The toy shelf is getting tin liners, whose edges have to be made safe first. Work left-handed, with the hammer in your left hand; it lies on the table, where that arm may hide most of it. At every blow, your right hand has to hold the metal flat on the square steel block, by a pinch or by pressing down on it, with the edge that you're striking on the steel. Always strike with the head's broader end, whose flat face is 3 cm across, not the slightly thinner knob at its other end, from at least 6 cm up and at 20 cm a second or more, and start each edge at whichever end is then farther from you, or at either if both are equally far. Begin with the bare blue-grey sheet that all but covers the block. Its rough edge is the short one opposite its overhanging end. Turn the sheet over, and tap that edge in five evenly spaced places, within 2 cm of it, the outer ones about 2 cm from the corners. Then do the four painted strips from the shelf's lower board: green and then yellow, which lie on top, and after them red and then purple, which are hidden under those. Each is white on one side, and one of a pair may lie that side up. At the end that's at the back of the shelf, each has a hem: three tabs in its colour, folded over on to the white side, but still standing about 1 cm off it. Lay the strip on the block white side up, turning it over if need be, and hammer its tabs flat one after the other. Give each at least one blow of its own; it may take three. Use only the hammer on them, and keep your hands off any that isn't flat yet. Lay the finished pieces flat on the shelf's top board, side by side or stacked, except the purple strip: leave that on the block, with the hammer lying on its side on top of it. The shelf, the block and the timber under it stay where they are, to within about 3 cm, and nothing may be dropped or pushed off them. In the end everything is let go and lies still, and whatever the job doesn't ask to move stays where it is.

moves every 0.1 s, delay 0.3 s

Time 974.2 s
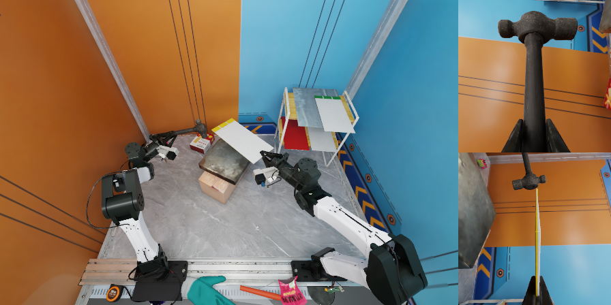C551 R528641367434500575504400503003 L434651403571486569517599503021

R519444507514509505499
R526449511514512505499
R530452513513514504499
R535455516514518504499
R538458517514520503499
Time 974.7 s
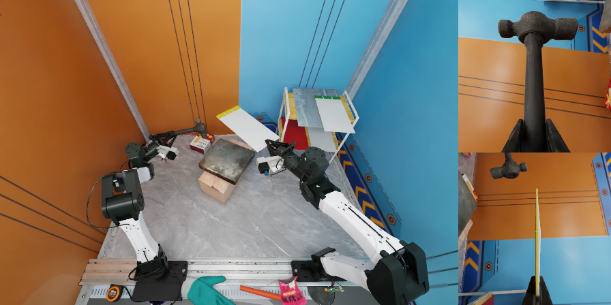C551 R533629370440499580505400502003 L434651403571485569517599504021

R542464518514522502499
R545468519514523502499
R546469520514524501499
R545470521514524500499
R544470523515524500499
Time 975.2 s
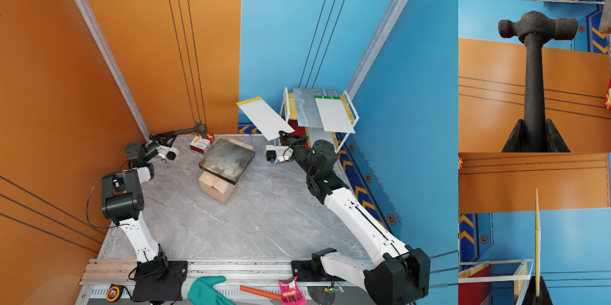C551 R546625377460500592504400502003 L434651403572485568516599504021

R544471523515524499499
R545471523515524499499
R546467522516524499499
R545468521516522499499
R544472520515521499499
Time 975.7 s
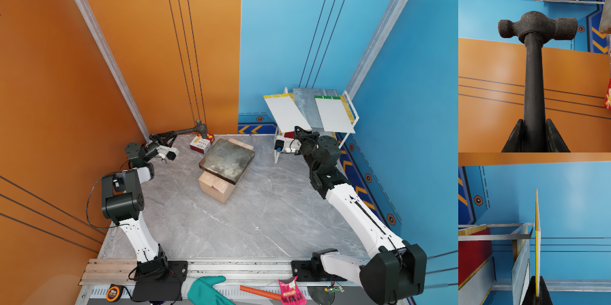C551 R564627385488503599502400504003 L434651403572485568516599504021

R537484518513514499499
R530493516511509500499
R519494512510504499499
R509496510510501500499
R501497508510498500499
